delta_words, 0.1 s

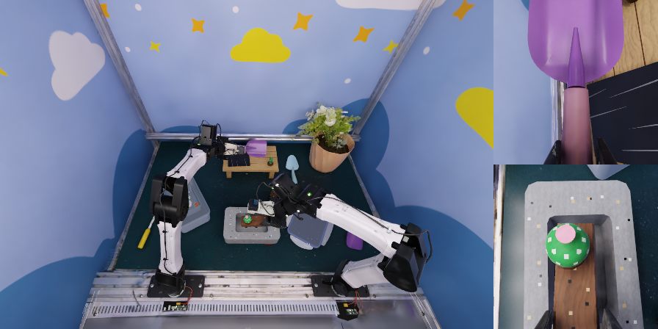R 79 712 316, -52 85 5, 4 -4 100, 35. L -44 699 671, 60 55 59, -5 76 -65, 23. Camera 880, 2 78 63, 100 -2 0

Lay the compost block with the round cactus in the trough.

R left 4 up 3 near 6 tipnear 2 ccw 2 close 4 L right 0 close 11
